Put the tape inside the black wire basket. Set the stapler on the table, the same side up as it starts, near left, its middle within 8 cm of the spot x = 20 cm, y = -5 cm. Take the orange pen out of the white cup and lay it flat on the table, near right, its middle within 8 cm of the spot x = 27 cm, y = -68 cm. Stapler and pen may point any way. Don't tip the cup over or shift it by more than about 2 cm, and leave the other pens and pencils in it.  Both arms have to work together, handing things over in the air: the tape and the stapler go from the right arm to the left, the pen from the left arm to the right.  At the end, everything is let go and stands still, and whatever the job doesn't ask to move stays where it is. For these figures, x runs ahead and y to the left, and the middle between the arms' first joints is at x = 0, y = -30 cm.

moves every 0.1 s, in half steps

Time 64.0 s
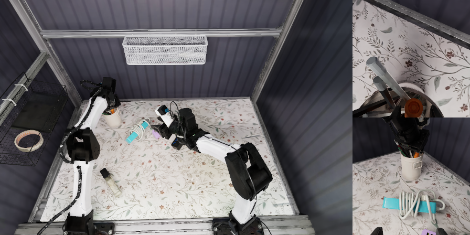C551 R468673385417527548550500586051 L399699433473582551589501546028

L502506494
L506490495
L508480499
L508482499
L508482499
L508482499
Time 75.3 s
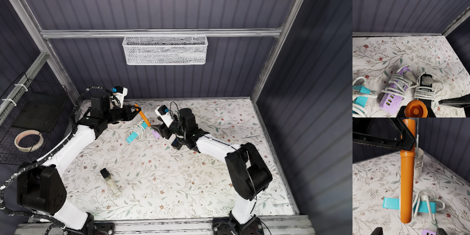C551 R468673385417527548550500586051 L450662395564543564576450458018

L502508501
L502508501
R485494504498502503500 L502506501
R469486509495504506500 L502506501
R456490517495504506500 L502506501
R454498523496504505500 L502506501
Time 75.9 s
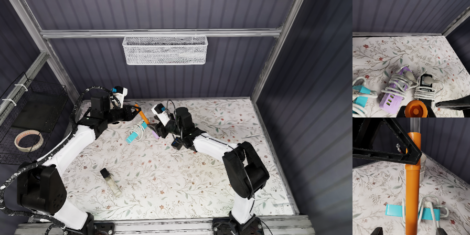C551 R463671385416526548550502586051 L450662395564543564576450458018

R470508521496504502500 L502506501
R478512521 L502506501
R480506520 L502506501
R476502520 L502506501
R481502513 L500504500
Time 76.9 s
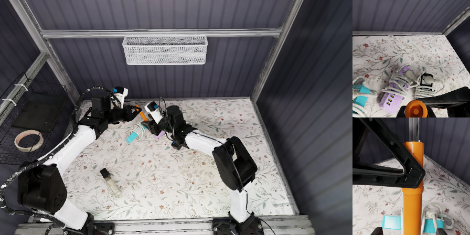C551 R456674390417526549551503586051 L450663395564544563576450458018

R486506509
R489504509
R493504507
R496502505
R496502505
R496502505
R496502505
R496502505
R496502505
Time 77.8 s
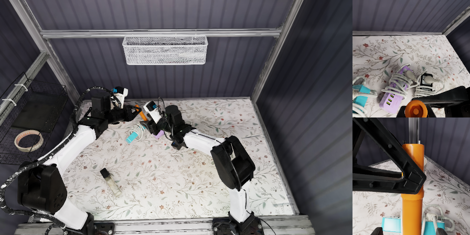C551 R455674391417526549551503586051 L450663395564544563576450458018

R498504503
R499504502
R499504502
hold
hold
R498502499500500500460
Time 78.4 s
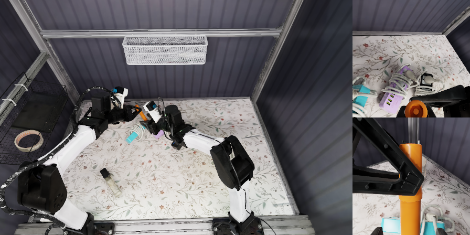C551 R455674391417526549552504585041 L450663395564544563576450458018

R500502500500500500460
R498502499500500500469
R498502499500500500485
R498502499500500500485
R498500499500500500485
L500498500500500500529
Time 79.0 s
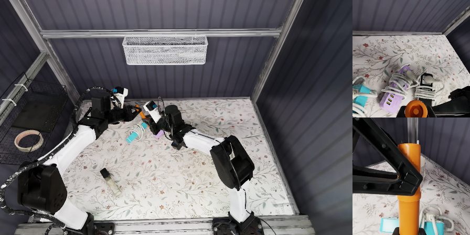C551 R455674392417526550552503585016 L450663395564544563576450458020

L500498500500500500528
L500498500500500500522
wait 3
R513512492 L487488493
R526522484498500499490 L476478485
R561538470492504494490 L459458468
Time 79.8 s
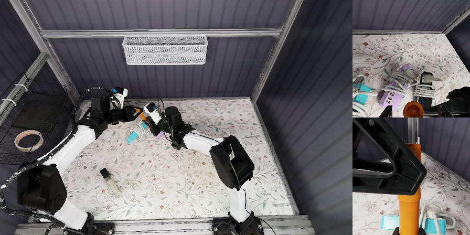C551 R456679390418529549552505585016 L449663394564544562575449458045

R592540458487508491490 L441438455
R628522452485516487490 L444434455
R651502451483520483490 L456442458
R661504448481522479490 L477462471
R663524442474522474490 L488476479
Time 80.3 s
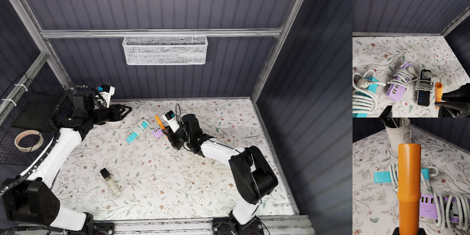C551 R481685382428544554563510577016 L440655388564544563576449459045

R666550434469522468490 L495482486
R666568427463520466490 L497480490
R665572424461520465490 L496476495
R664570419460518464490 L495474496
R662570415460518464490 L495472496
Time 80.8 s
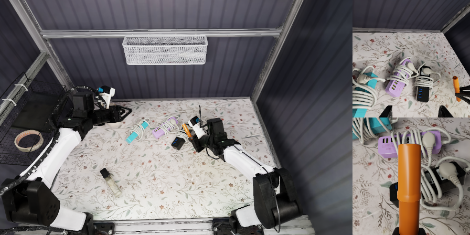C551 R514693373448566554578511562016 L440656387564545562575449459045

R661570409459516465490 L497472498
R661572406457516467490 L497472498
R658572404457514467490 L497472498
R653570401456512468490 L497472498
R650568398456512468490 L497472498
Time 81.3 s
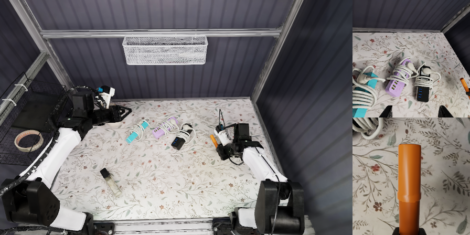C551 R548703363472585544590507543016 L439655387564545562575449459045

R646566400458510470490 L497474498
R639568403457510471490 L497482498
R608574415462504478490 L498494499
R579574428467500484490
R536572447480494490490 L500504500
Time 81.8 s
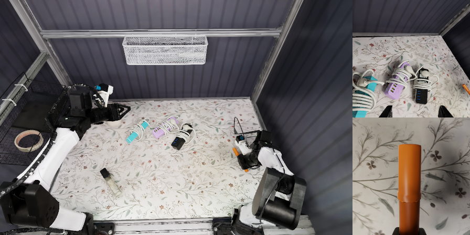C551 R574715351491596528595500532016 L439652387565543563575449458045

R511572461486492495490 L500504500
R497562473493494500490
R497550483496496499490
R498534486
R496526485
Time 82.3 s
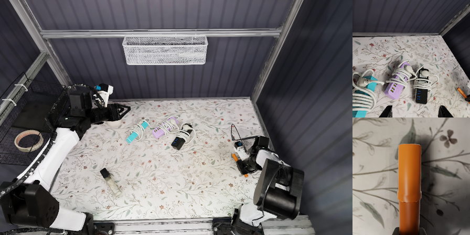C551 R575724349493597525594499533016 L439652387565543563575449458045

R493518483
R491514479495496504490
R490512476495496504490
R490512473494496505490
R490512473494496505490
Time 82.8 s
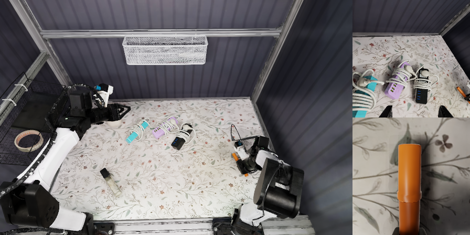C551 R575725350494596526594497533016 L439652387565543563575449458045

R488514472492496504490
R488512472492496504490
R488512472492496504490
R488512472492498504490
R488514472492498504490
R488512472492498504490
R488514472492498504490
R488512472494498505490
R488512472492498504490
R487512471491496506490
R487512473492498504490
R487512473494498505490
R488512472492498504490
R488512472491498506490
R487512471491496506490
R488512472491498506490
R487512473494498505490
R487512473494498505490
R485512472494498505490
R485510472491498506490
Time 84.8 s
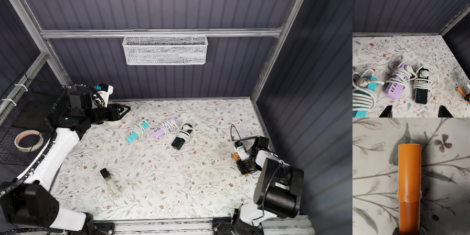C551 R576725350494596527594497533016 L439652387565543563575449458045

R487510471491498506490
R488510472491496506490
R488510472491498506490
R487510473491498506490
R487510473493498507490
R487510473491498506490
R487510473492498504490
R487510473494498505521
R488510472494498505521
R488510472492498504518
R487510473493498507500
R487510473491498506500
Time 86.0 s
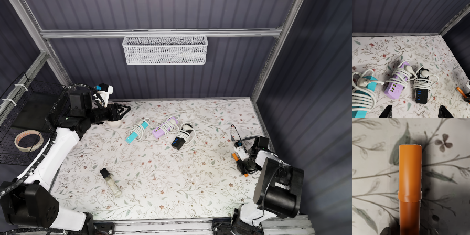C551 R576725350494596527594497533036 L439652387565543563575449458045

R487510473491498506500
R487492471491498506500
R488474469493498507500
R491438469494498505500
R492406470495498504500
R494400471496496505500
R490414463493496507500
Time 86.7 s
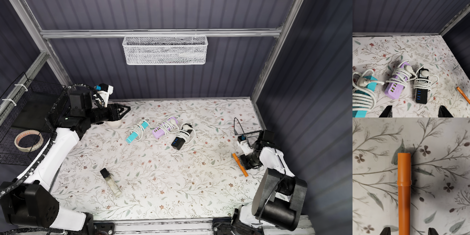C551 R577711352496595530594494533036 L439652387565543563575449458045

R485450452487496508500
R479470450486496509500
R480486456487496508500
R485490467490496507500
R489492475494498505500
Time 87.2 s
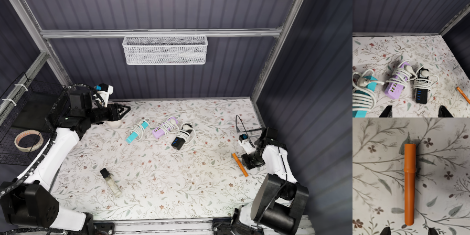C551 R576706348494597525594497534036 L439652387565543563575449458045

R489492477496498505500
R490494480496498505500
R490494480496498505500
R490494480496498505500
R490494480496498505500
R490494480496498505500
R492494484
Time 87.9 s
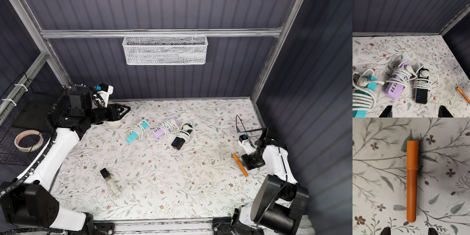C551 R576706347493597524594498534036 L439652387565543563575449458045

R494496488
R495498494
R495500496
R496500499
R496500499
R496500499
R496500499
R496500499
R496500499
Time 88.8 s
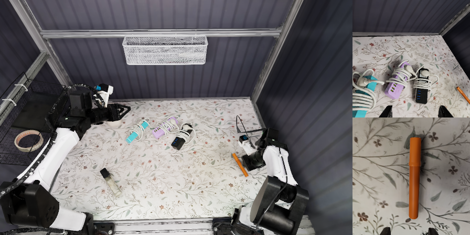C551 R575705346492597523594499534036 L439652387565543563575449458045

hold
hold
hold
hold
hold
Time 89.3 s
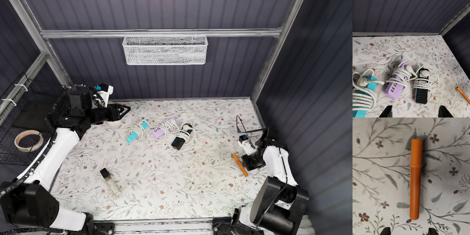C551 R575705346492597524594500535036 L439652387565543563575449458045

hold
hold
hold
hold
hold
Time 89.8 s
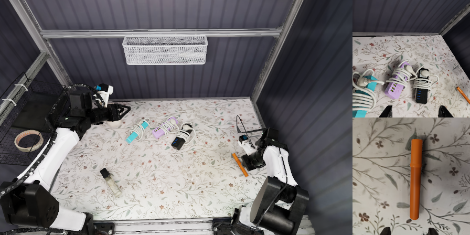C551 R575705346492597524594500535036 L439652387565543563575449458045

hold
hold
hold
hold
hold
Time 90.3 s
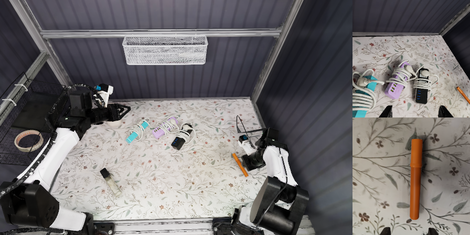C551 R575705346491597524594500535036 L439652387565543563575449458045

done
